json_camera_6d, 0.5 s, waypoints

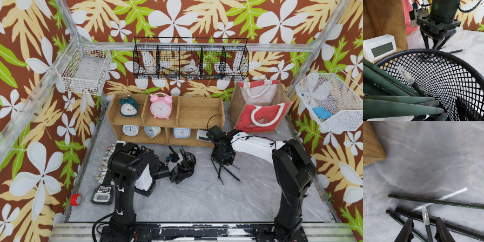R 197 200 934, 6 51 86, 91 33 -26, 30. L 21 214 895, 92 -14 37, 35 71 -60, 83. Camera 872, 1 -64 -77
{"right": {"position": [0.197, 0.200, 0.934], "rotation": [0.410, -0.794, 0.449, 0.911, 0.325, -0.255], "gripper": 0.030}, "left": {"position": [0.021, 0.214, 0.895], "rotation": [0.184, -0.686, -0.704, 0.355, 0.714, -0.603], "gripper": 0.083}}

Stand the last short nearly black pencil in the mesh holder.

{"right": {"position": [0.200, 0.206, 0.938], "rotation": [0.413, -0.793, 0.448, 0.909, 0.328, -0.259], "gripper": 0.030}, "left": {"position": [0.022, 0.214, 0.895], "rotation": [0.184, -0.686, -0.704, 0.354, 0.714, -0.604], "gripper": 0.078}}
